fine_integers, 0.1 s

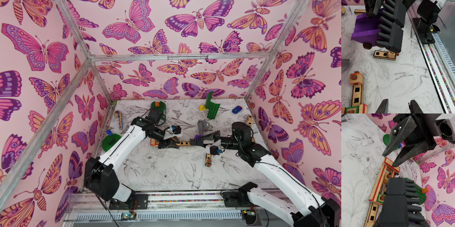R 220 -77 254, 27 91 -32, 68 6 73, 33. L 218 40 228, -20 -81 -55, -98 18 9, 26. Camera -105 73 888, 62 0 -78, -2 -100 -1
22000,-7727,25364,-11170,-20951,-16689,3300,21765,3984,22753,14734,-16937,6891,2592

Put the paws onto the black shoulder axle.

20733,-9544,25203,-13695,-18971,-14782,0,21767,3982,22789,14706,-17059,6809,2618
